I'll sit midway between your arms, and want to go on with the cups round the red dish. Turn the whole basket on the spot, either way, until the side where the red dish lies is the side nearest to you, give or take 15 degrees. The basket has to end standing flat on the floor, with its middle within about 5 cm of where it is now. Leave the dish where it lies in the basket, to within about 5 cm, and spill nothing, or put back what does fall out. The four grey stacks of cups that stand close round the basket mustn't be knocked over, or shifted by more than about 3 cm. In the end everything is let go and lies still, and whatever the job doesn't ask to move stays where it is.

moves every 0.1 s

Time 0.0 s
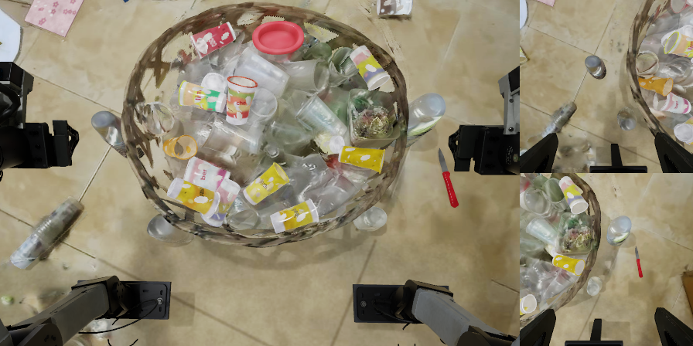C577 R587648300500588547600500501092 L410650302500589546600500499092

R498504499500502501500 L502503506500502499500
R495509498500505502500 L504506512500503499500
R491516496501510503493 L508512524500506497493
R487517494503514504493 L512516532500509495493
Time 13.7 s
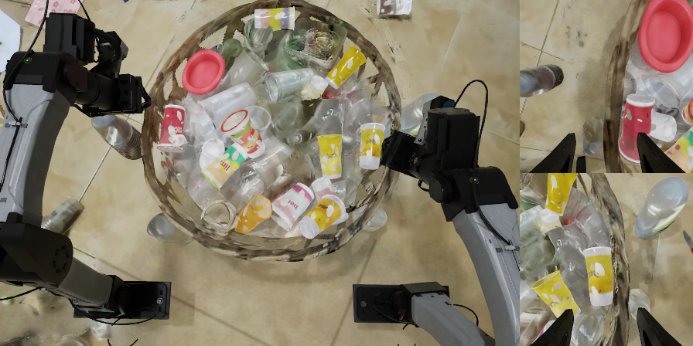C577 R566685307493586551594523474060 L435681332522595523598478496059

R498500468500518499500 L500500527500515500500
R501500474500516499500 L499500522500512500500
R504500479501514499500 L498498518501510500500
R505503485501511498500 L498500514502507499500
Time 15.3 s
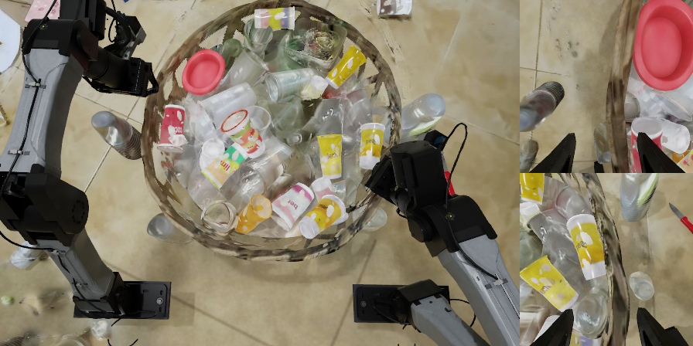C577 R563689296503587549587522456060 L436686342525595516595478479059

R505498498502502498500 L499497503
R505498498502502498500 L499497503
R504498498 L498498503
R504498498 L498499501
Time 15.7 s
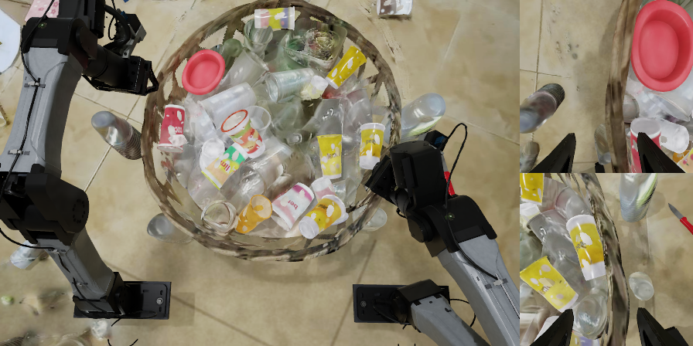C577 R563689296504587550587522456060 L436686342526595517595478478059

R504498498
R505499498 L498500500
R505498498 L498500500
R505499498 L498501500
R504498498 L498500500
R505499497 L498500500
R505498498 L498500501
R505498498 L498500501
R505498498
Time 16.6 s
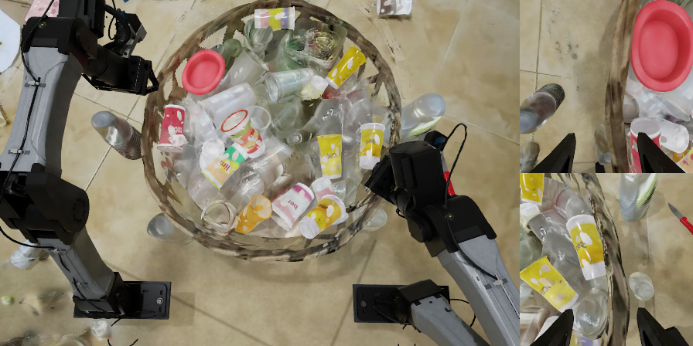C577 R563689296504587550587522456060 L436686342526595517595478478059

R504498498
R505498498
R504499498
R503499498
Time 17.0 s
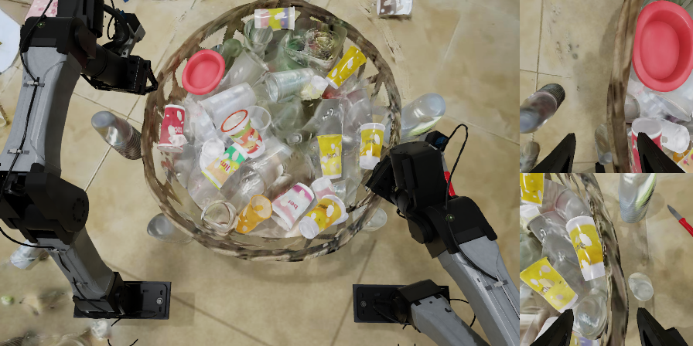C577 R563689296504586550587521455060 L436686343526595517595478478059

R503499498
R503499498
R504510496 L508511502
R505521494501502499500 L515521504500501500500
R503528494 L519532504
R501529496 L521541498496501500500
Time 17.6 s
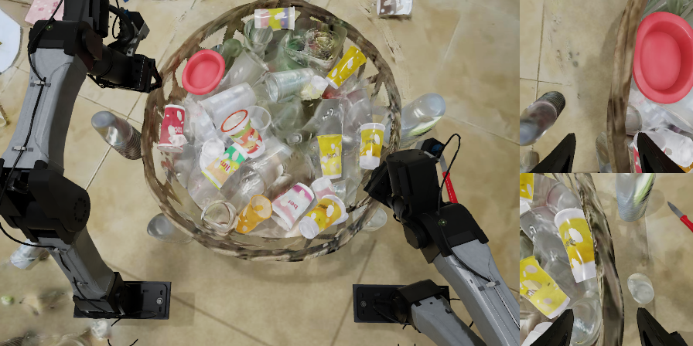C577 R564696295505586551587522455060 L438689346526594521595479476059

R500523498 L518538496495501500500
R500520498499502499500 L513533495495500500500
R501513498499502499494 L508522495497499500494
R502508498499502499494 L507515494497499500494
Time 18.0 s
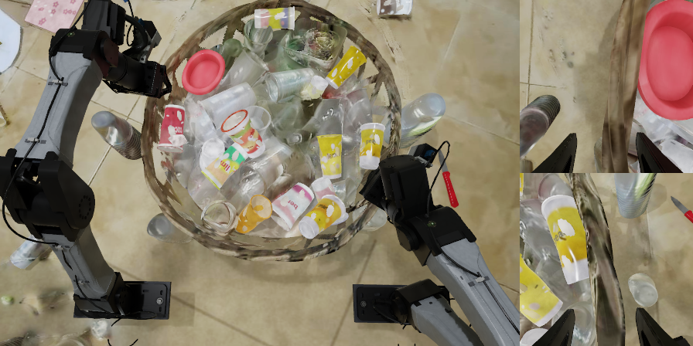C577 R563701294505586551586522454056 L440697347527594519595478476055

R502504499499501499488 L507510493497500501488
R502502500499501499488 L507509494497500501488
R502502500499501499488 L506509494497500501488
R502502500500501499488 L505508494498500501488
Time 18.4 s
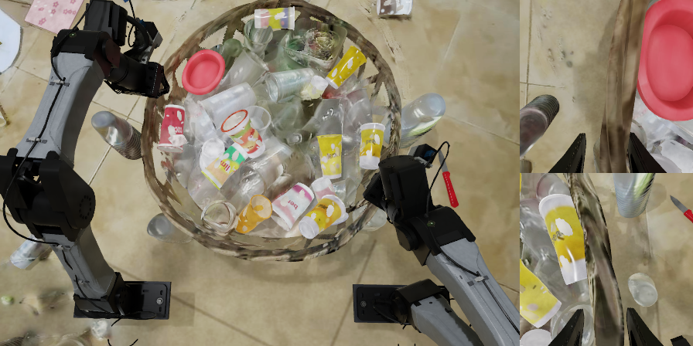C577 R563702294505586551586522454038 L441697347527595519595478476037

R502502500500501499488 L505508494498500500488
R502502500500501499488 L505508494498500501488
R502502499499501499488 L505508494498500501488
R502502499499501499488 L505508494498500501488
